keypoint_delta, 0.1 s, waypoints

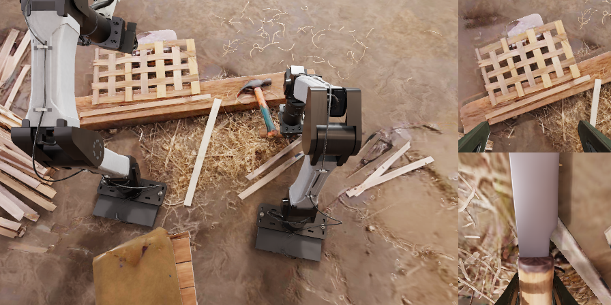R 206 854 459, 4 100 -3, 3 -3 -100, 31. L -266 549 543, 9 87 49, 98 1 -19, 92. Camera 872, 2 91 41, 100 -2 0

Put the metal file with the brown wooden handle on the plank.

R550490509501499471499501533 L500500500
